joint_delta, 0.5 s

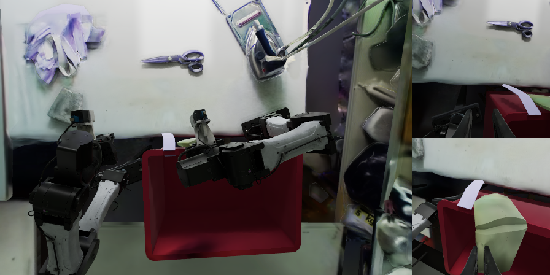R joints 85 90 111 -92 3 95, 39 -6 311, 9 32 -94, -18 -93 -33, 9. L joints -33 62 89 -93 0 -21, 159 209 309, 35 -22 -91, -23 -96 15, 26. Camera 149 -20 1017, -12 -4 -99, -34 -94 8

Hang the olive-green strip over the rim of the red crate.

R512473504501531529491 L500500500500500500501
